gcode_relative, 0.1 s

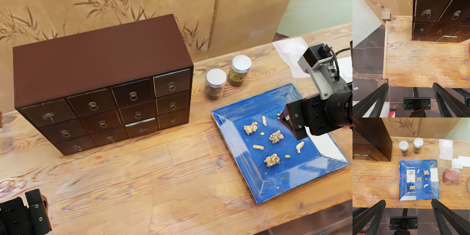R 273 -282 322, 48 0 -88, 0 -100 0, 92. L 274 283 318, 47 -1 -88, -1 -100 1, 92. Camera 111 52 804, 43 -16 -89, -34 -94 0

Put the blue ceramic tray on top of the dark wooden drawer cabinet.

T2 G91 G1 X4.4 Y-12.1 Z-3.0 A-2.8 B-1.4 C2.0 S92.0
